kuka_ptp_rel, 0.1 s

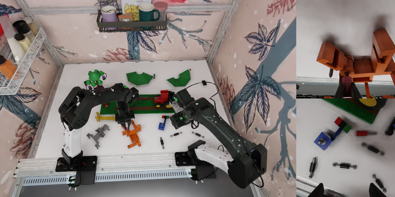R joints 26 54 45 -66 1 1, 163 -225 132, 23 11 -97, 42 -91 -1, 63. L joints -45 115 79 -71 21 -51, 174 49 54, -44 -7 -90, 16 -99 0, 12. Camera -193 -48 893, 55 -3 -83, -4 -100 0

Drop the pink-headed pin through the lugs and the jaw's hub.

R: GRIP(63.5)
L: PTP_REL {A1 -0.07, A2 0.06, A3 -0.16, A4 0.29, A5 0.03, A6 -0.07}
L: GRIP(0.0)
